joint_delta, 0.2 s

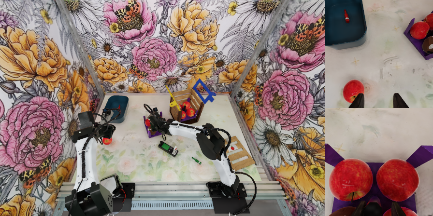R joints 51 127 95 -19 23 25, 403 95 68, 67 21 -71, 31 -95 1, 32. L joints 22 61 58 -51 23 29, 278 346 203, 64 -18 -75, -26 -97 1, 36. Camera -138 63 879, 64 -1 -77, 0 -100 1

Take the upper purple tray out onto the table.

R504486500486492502501 L500500500500500500501
